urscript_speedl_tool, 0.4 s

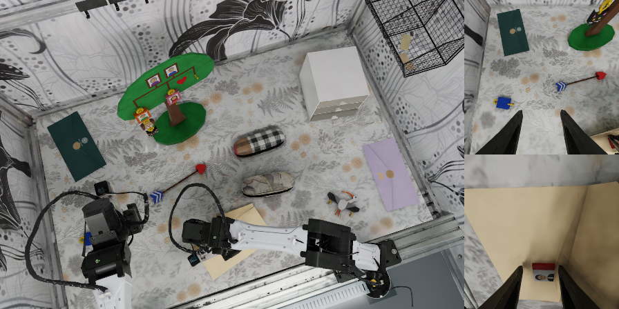R -15 1091 59, 4 100 0, -53 2 85, 53. L -288 944 124, -17 84 52, 95 0 31, 55. Camera 1112, 0 96 28, 100 0 0

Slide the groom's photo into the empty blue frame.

speedl(in_tool([0.000, -0.001, 0.001, 0.00, 0.00, 0.00]), a=5) # right
rq_move(110) # right
speedl(in_tool([0.000, 0.000, 0.000, 0.00, 0.00, 0.00]), a=5) # left
rq_move(101) # left
